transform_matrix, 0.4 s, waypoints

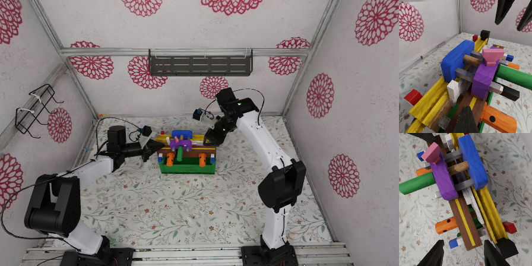R 381 -87 247, 18 49 -86, 92 -39 -3, 49. L 391 110 190, 38 -87 -31, -91 -41 2, 0. Camera -117 -51 881, 64 0 -77, -1 -100 -1
right matrix: 0.347 0.920 0.183 0.381 0.782 -0.392 0.485 -0.087 0.518 -0.026 -0.855 0.247; gripper: 0.049
left matrix: 0.143 -0.914 0.381 0.391 -0.276 -0.406 -0.871 0.110 0.950 0.019 -0.310 0.190; gripper: 0.000

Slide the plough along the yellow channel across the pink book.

right matrix: 0.350 0.919 0.182 0.381 0.782 -0.393 0.484 -0.087 0.517 -0.027 -0.856 0.247; gripper: 0.050
left matrix: 0.121 -0.929 0.350 0.392 -0.270 -0.370 -0.889 0.102 0.955 0.013 -0.296 0.190
